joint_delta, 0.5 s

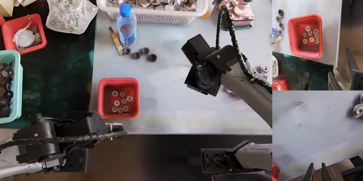R joints 31 87 67 -67 5 56, 238 -183 126, 8 -5 -100, -43 -90 0, 15. L joints -70 50 46 -64 -17 27, 112 148 158, 40 -24 -89, -91 1 -41, 34. Camera -1 8 864, 29 2 -96, 1 -100 -2

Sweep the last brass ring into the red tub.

done
